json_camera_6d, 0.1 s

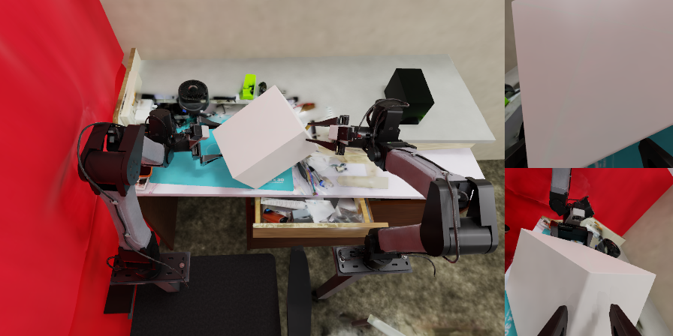R 158 -95 802, -98 -12 18, 10 -99 -10, 38. L -97 -84 920, 98 -7 20, 11 98 -18, 92. Camera 861, 1 -50 -86
{"right": {"position": [0.158, -0.095, 0.802], "rotation": [-0.189, 0.082, -0.978, 0.105, -0.989, -0.103], "gripper": 0.038}, "left": {"position": [-0.097, -0.084, 0.920], "rotation": [0.180, -0.197, -0.964, 0.107, 0.978, -0.180], "gripper": 0.092}}

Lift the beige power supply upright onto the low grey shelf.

{"right": {"position": [0.152, -0.074, 0.810], "rotation": [-0.147, 0.003, -0.989, 0.021, -1.000, -0.006], "gripper": 0.037}, "left": {"position": [-0.090, -0.095, 0.909], "rotation": [0.062, -0.205, -0.977, 0.092, 0.976, -0.199], "gripper": 0.091}}
